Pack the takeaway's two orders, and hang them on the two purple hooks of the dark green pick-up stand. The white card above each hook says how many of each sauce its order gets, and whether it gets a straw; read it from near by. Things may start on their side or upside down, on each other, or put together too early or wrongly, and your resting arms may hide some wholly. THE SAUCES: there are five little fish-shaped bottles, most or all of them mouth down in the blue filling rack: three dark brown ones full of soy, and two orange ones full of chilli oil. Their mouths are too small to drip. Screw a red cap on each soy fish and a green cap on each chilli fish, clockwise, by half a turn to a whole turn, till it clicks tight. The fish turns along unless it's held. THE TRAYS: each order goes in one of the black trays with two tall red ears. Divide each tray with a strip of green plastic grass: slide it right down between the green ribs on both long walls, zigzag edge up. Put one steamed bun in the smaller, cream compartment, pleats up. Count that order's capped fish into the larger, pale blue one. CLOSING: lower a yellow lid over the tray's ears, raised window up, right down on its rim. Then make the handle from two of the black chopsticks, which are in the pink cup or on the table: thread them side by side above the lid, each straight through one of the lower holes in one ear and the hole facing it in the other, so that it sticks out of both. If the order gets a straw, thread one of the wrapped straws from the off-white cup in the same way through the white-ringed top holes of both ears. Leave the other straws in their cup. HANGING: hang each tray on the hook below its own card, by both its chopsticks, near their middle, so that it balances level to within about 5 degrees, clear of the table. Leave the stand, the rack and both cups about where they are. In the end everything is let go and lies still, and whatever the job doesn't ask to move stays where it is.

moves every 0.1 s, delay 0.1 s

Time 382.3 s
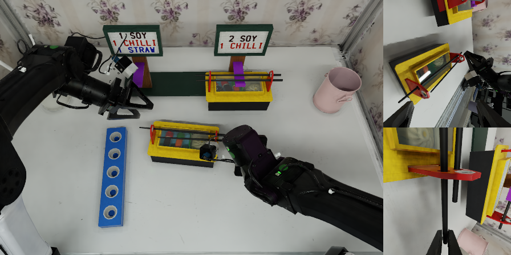C561 R534656327501567574505426567006 L471636340584553494551417478080

R498500502502503498495
R499500502501503498495
R499501501501503498495
R501501501501503498495
R503501501502503498495
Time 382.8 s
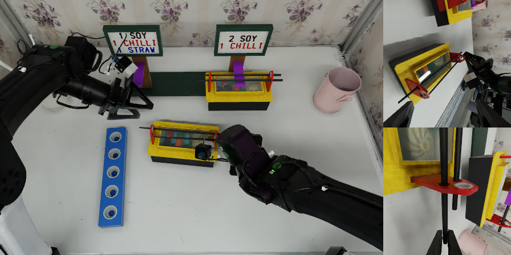C561 R531656327501567574506426567006 L471636340584553494551417478080

R505501501501503497495
R505501501501503497495
R505501501501503497495
R505501501501503497495
R505501501501502498495
R504500501
